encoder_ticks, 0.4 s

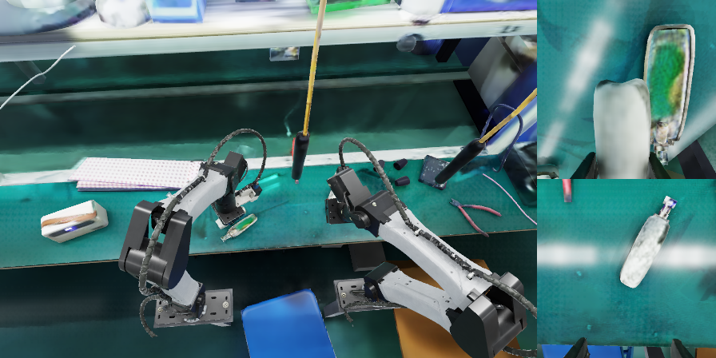R joints 28 60 42 -50 11 26, 218 -171 121, 42 0 -91, 0 -100 0, 58. L joints -23 95 58 -57 -2 36, 243 151 56, -4 5 -100, -86 -51 1, 36. Camera -87 49 895, 47 -3 -88, -7 -100 0
2369,2734,2524,1483,2176,2343,58,1784,3126,2712,1405,2029,2458,36

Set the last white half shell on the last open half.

2369,2734,2524,1483,2176,2343,58,1755,3133,2708,1409,2035,2421,32
